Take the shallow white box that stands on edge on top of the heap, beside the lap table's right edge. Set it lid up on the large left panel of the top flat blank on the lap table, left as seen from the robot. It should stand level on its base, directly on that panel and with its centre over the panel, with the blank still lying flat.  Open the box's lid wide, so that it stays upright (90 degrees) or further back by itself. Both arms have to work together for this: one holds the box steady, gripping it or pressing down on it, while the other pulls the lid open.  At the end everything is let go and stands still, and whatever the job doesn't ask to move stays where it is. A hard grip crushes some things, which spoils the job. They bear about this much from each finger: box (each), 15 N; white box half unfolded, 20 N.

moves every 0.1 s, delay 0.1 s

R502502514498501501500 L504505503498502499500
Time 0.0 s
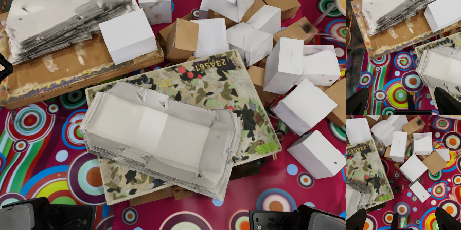C570 R592599307504588547600499494092 L412599312501589546600502495092

R504505527495502502500 L507510506496504497500
R506508538493502502500 L511515509494506496500
R504509541493503502500 L514518510493508494500
R502506540494503502500 L517517510493509493500
R502509538495503502500 L518518509493510493500
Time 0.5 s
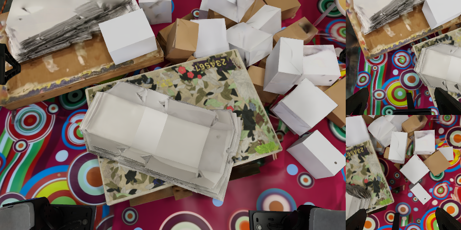C570 R594604319502592538600502492092 L414604315505592540600499491092

R501513538495503502500 L520518509493510492500
R500516536494503501500 L520517509493510492500
R499519535494503501500 L520518508493510492500
R499523533495504501500 L520518508493510492500
R499524531495504501500 L520517507493510492500
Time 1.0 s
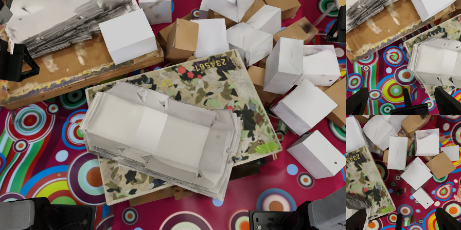C570 R595612335500596529599503489092 L419612319515595529598490482092

R497526530495503500500 L521517507493510491500
R496528529495503500500 L521517507493510491500
R496530527494503500500 L521516507494509491500
R496532525495503500500 L522515506494509490500
R496534524495503500500 L522515506494509490500
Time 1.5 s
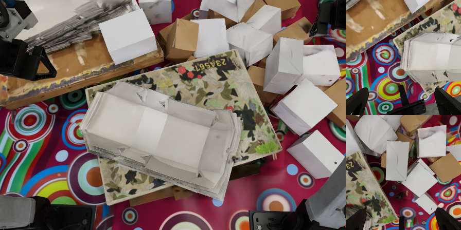C570 R595625347500598520599503485092 L425620322525595516594479474092

R495534523496503500500 L522516505494509490500
R495534523496502500500 L522515505494508490500
R495532520496502499500 L521513503494507490500
R495528518497502499500 L519511503495506491500
R495523515 L517509503496506492500
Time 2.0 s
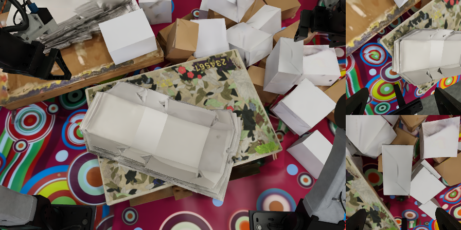C570 R594640354500599511598502482092 L431627324535594504589468468092

R496514512 L514505502498504493500
R496511509500501499500 L512503502498504494500
R496513507 L511502501499503494500
R495515508498501500500 L510503502499503495500
R495514508 L510502502499503495500
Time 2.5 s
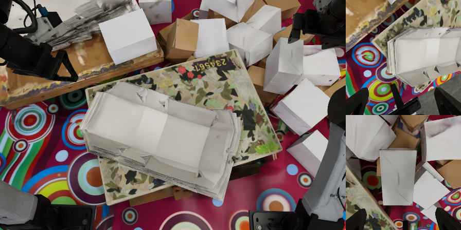C570 R593646357500600510598502481092 L434630324539592499587463467092

R495511507 L510503501498503495500
R496509506499500499500 L509503502499503495500
R496509507 L509502502499502495500
R496510507499500499500 L509501501499502496500
R496507504 L508501501499502496500
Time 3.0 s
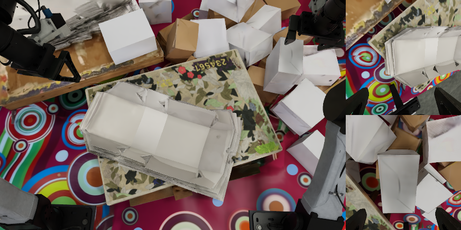C570 R593650359500600508598501480092 L435632324541591497585460466092

R496503503 L507500501500502496500
R496501502 L507499501500501497500
R496501502 L506499501500501497500
R496501502 L506499501500501497500
R496501502 L505499501
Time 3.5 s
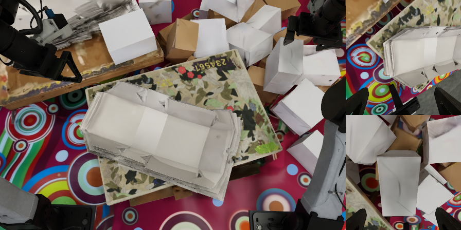C570 R593651360500600508598501480092 L436632324542591496585460465092

R497501502 L504499501
R498502501 L502499501
hold
hold
hold
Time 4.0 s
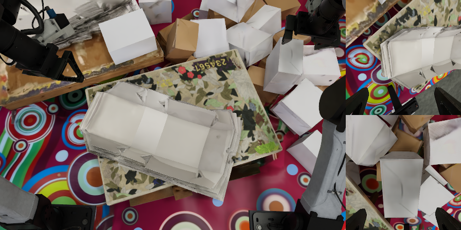C570 R592651360501600509598501480092 L437632324544590496583458465092

hold
R500510499497502501500
R499520498494503501500
R498528498492504501500
R498528499493504501500
R498517501496503501500
R499511501
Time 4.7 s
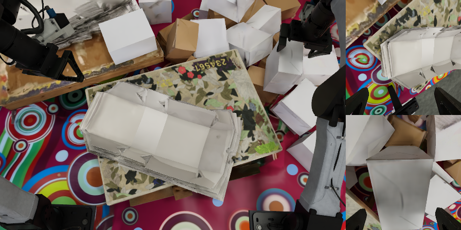C570 R592661359500600499597500477092 L437632325544590496583458465092

R500509502
R500510500
R499501498
R500495500
R500494500
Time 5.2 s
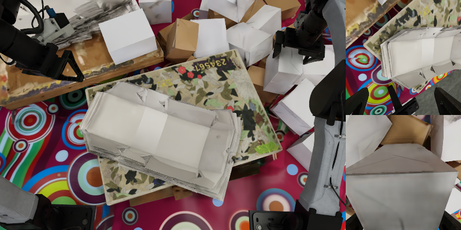C570 R592669359499600495597499475092 L437632325544590496583458464092

R500493501503500500500
R500488502504500500500
R500487503505500500495
R500488502504500500495
R500485501504500500495
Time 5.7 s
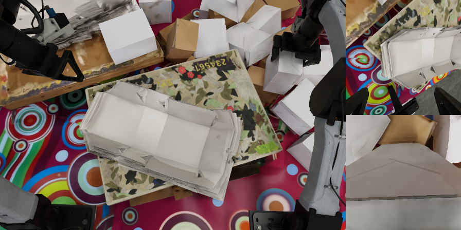C570 R591673358499600494597499475089 L437632325544590496583458464092

R500482503505500500495
R500481503505500500495
R500480503505500500500
R500479503505500500500
R500479503505500500500
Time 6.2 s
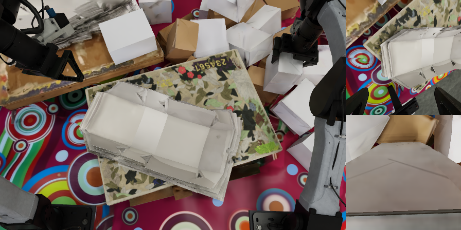C570 R591674358499600494597499475082 L437632325544590496583458464092

R500481504505500500500
R500488503503500500500
R500497500
R500502499
R499503499
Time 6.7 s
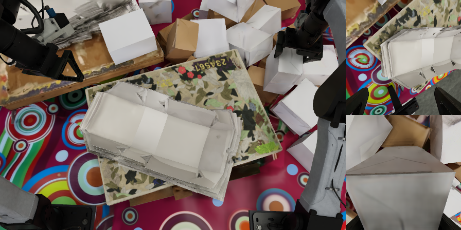C570 R592668359500600499597500475082 L437632325544590496583458464092

R500503499
R500503499
R500503499
R500503499
R500503499
R500503499
R500503499
R500502500
R500502500
R500502500
R500502501
R500502500
R500502500
R500502500
R500502500500500500495
R500502500500500500495
R500502499499500500495
R500502499
R500502500
R500502501
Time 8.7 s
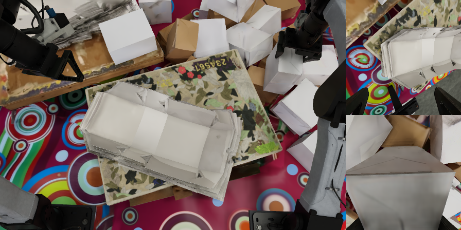C570 R592668359500600499597500475075 L437632325544590496583458464092

hold
hold
R500499501501500500495
R500498501501500500495
hold
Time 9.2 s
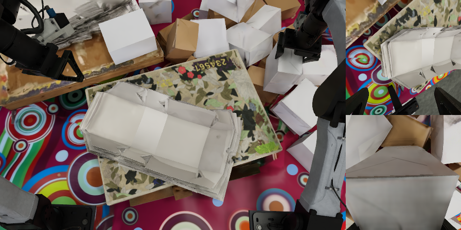C570 R592669359500600498597500475073 L437632325544590496583458464092

R500498499
R500498500500500500495
R500499499500500500508
R500488501
R500478500
R500459502506500499500
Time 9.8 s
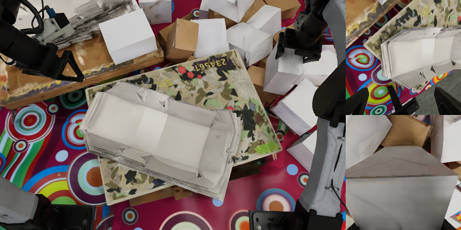C570 R591666358500600497597500475073 L437632325544590496583458464092

R501448503510500499500
R500435495513500498500
R499415491519500498500
R499428493517500498500
R495434491518497498500
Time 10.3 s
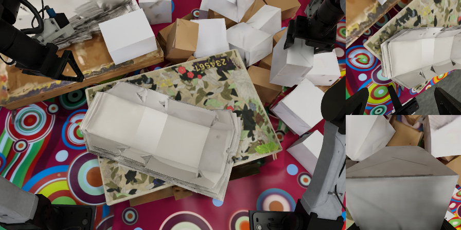C570 R591649357501600508597501475073 L437632325544590496583458464092

R490444489517495498500
R479455490514488498500
R469458497514481497500
R463469503513476497500
R461479505510474497500
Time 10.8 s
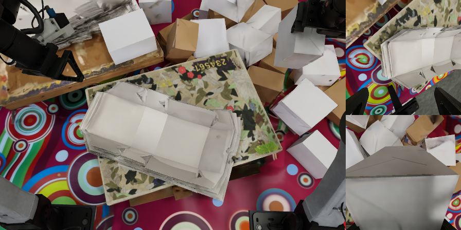C570 R585630356502596529599502486073 L437632325544590496583458464092

R461483504509474497500
R462481504510473497500
R461479502511473496500
R461476500512473496500
R461477498512473496500
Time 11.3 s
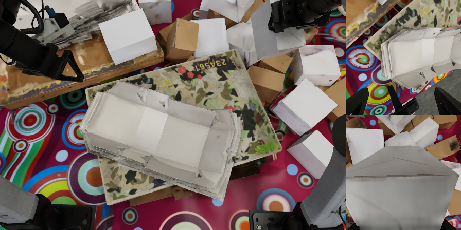C570 R568628360494592539598497521073 L437632325544590496583458464092

R461478497512473496500
R461480496512473496500
R461480494512473496500
R461481492512473496500
R461480491513474496500
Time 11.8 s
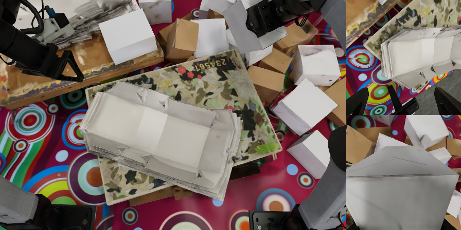C570 R552624361484587547586488550073 L437632325544590496583458464092

R461481489513474496500
R461482487513474496500
R462483485514474496500
R462484484514474496500
R462485482514474496500
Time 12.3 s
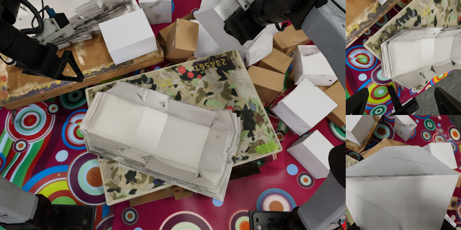C570 R538623359474581553568476570073 L437632325544590496583458464092

R463485481514474496500
R464487479515475496500
R464487478515475496500
R465488475516475496500
R466489475516475496500
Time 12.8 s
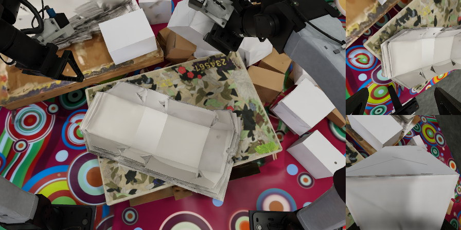C570 R521622353460573556540459582073 L437632325544590496583458464092

R467491473516475496500
R468491472516476497500
R469493470517476497500
R470493469517476497500
R471494467517476497500
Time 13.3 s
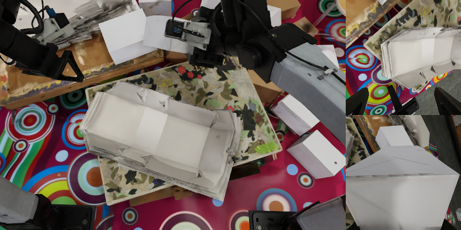C570 R508623344447564556514442580073 L437632325544590496583458464092

R472495466518477497500
R473497465518477497500
R474498464518477497500
R476498463519478497500
R477499462519478498500
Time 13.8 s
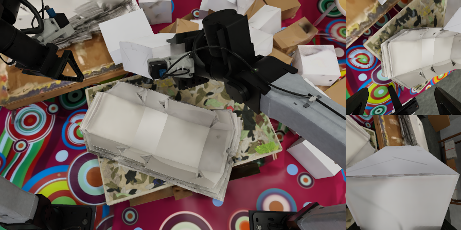C570 R497625333435556552492427568073 L437632325544590496583458464092

R479499461520478498500
R480500460520478498500
R482502459520479498500
R483502458520479499500
R484503458520479499500
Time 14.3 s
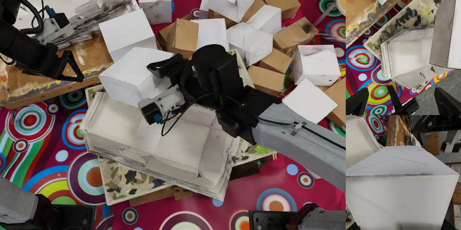C570 R488629320423546545475414545073 L437632325544590496583458464092

R485503458520479499500
R484508465518482500500
R484510473515486500500
R486514480511489499500
R490517486507492498500
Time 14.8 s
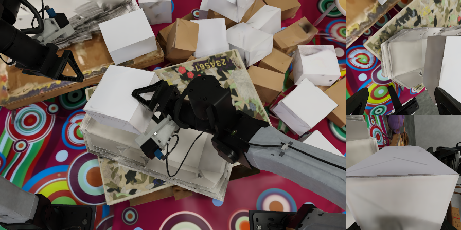C570 R480631307414535537470406518073 L437632325544590496583458464092

R493520492503495497500
R493517496502497498500
R493515498
R494514498
R496512499
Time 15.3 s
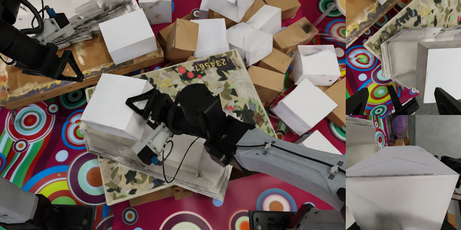C570 R477637306413535534467406513073 L437632325544590496583458464092

R496511499
R496511500
R496510500
R497507500
R498503499
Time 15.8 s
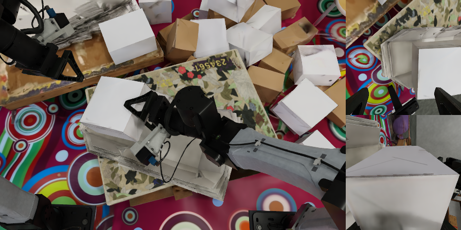C570 R475641306413536533467407513073 L437632325544590496583458464092

hold
hold
hold
hold
hold
hold
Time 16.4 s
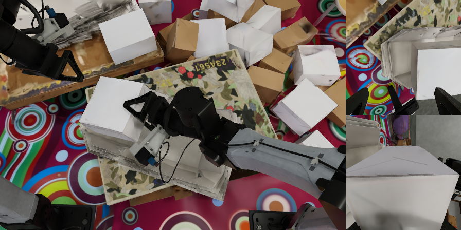C570 R475641306413535534467406512073 L437632325544590496583458464092

R501502500
hold
hold
R493512503498501500500
R484523507496501501500
R484531507495502500500
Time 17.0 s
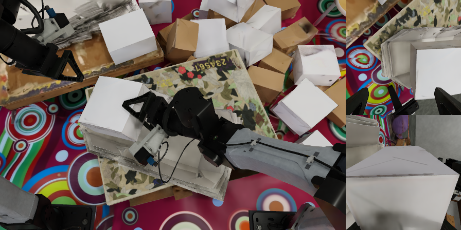C570 R473645306413536534467407512073 L437632325544590496583458464092

R487525507496502502500
R491510507499502503500
R494506505499501503500
R495501504
R496498503
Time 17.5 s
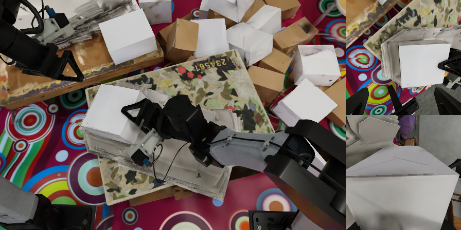C570 R471654307413536534467407514073 L437632325544590496583458464092

R496498502498501500514
R496499502498500499506
R495500503498500498514
R494498504499500498510
R493501504500500496507
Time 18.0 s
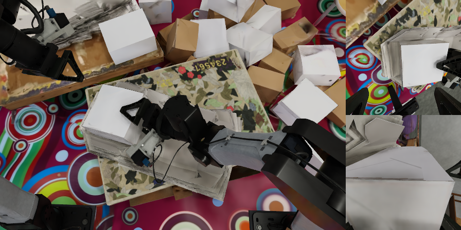C570 R470656307414539533464408516092 L437632325544590496583458464092

R492505504500499493500
R496505503500499493500
R500501502501499494500
R506497500502500497500 L509504496498500500500
R509492499 L518508491497500500500
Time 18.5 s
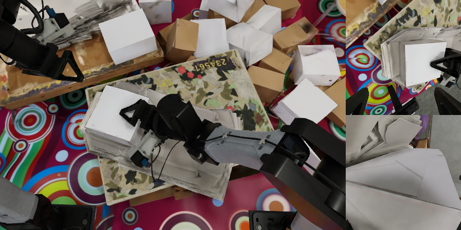C570 R471661307418549531455413518092 L437632325544590496583458464092

R513490497 L527513485495500500500
R517487496 L530515482494499500500
R518483497502501503495 L530512481494498501500
R517482497501502504495 L529508481496497501500
R512482501501502504500 L520503486498497500500
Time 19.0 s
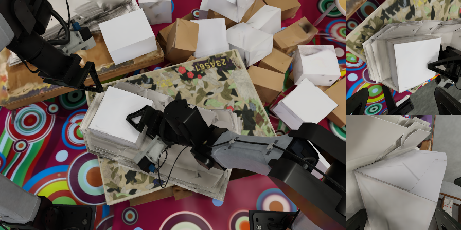C570 R476662303419550531453413517088 L450639319542590487583456465092

R510481501501503505495 L517503487498497500500
R510480502501505506495 L516503488498497500500
R510480501500506506495 L517504487497498500500
R508482503500506506495 L514502489
R506482504500505506495 L511501491
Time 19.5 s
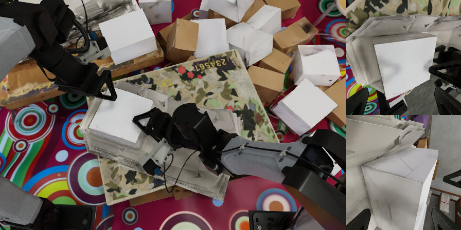C570 R479659302418546535457411517079 L456642315541590483584456468092

R505484504500504506495 L510501491499497499500
R504484504500503506495 L509500491
R504484504500503506495 L509499492
R504485503501503505495 L509498492
R504484504501503505495 L510498491500499498500
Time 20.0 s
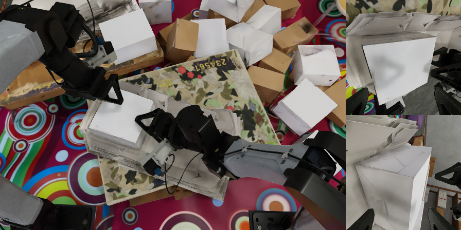C570 R480658302417543536461410517071 L459643314540590482584456469092

R503484504501503505495 L509498492
R503485504500502505495 L506497494
R503487503500502504495 L504496495
R503488503500502503495 L503496495
R503488503500502503495 L503496495
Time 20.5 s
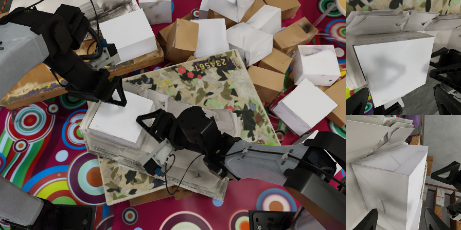C570 R480657302417541538463409517062 L460644313540590481584456470092

R503488503500502503495 L503496495
R502490503500502502495 L503496496
R502495503499501501495 L502497498
R502498502499501500495
R501500501499500500495
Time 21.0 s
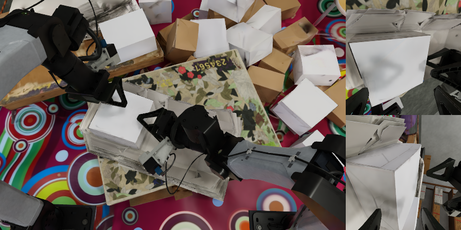C570 R480654303416538539466408517053 L461643312542589482584454470092

R500499500500500500495
R500500500500500500495
R500500500500500500495
R500500500500500500495
R500500500500500500495
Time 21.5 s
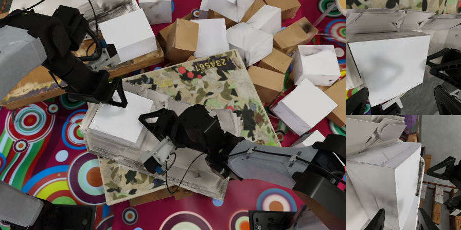C570 R481653303416539539466408518044 L461643312542589482584454470092

R500500500500500500495
R500500500500500500495
R500500500500500500495
R500500500500500500495
R500500500500500500495
